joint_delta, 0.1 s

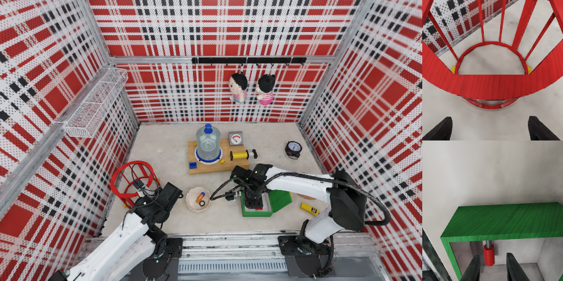R joints 54 91 61 -62 4 -33, 161 -100 67, 3 -7 -100, 100 -4 3, 28. L joints -34 37 30 -67 -49 -71, 163 348 126, 56 52 -64, 69 -72 1, 78. Camera -140 91 837, 66 -2 -75, -2 -100 1

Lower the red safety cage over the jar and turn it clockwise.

R503508495479505498499 L500500500500500500501
